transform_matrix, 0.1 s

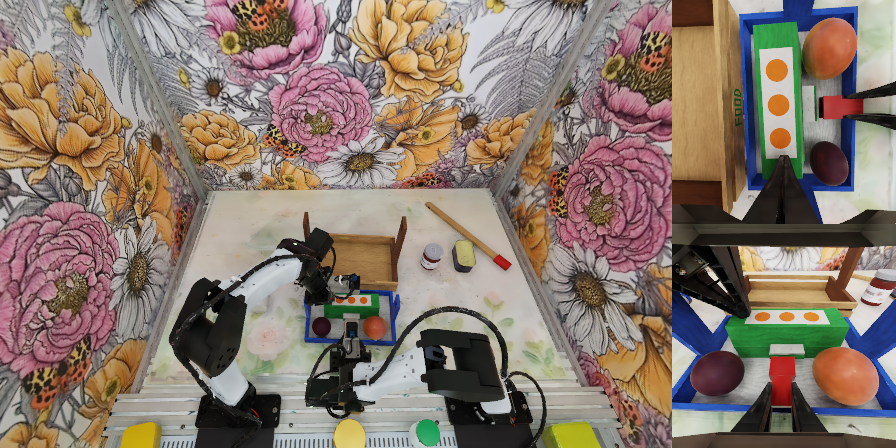R 168 29 43, 91 -3 -41, -4 -100 0, 20. L 258 80 83, -2 -38 -92, -100 7 0, 0. Camera -126 71 889, 63 -1 -78, -1 -100 0
right matrix: 0.408 -0.036 0.912 0.168 -0.015 -0.999 -0.033 0.029 0.913 -0.001 -0.408 0.043; gripper: 0.020
left matrix: -0.066 -0.998 -0.023 0.258 -0.922 0.070 -0.381 0.080 0.381 -0.004 -0.924 0.083; gripper: 0.000

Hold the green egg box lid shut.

right matrix: 0.415 -0.038 0.909 0.169 -0.021 -0.999 -0.032 0.024 0.910 -0.006 -0.415 0.042; gripper: 0.000
left matrix: -0.071 -0.997 -0.035 0.257 -0.904 0.079 -0.420 0.070 0.422 0.002 -0.907 0.079
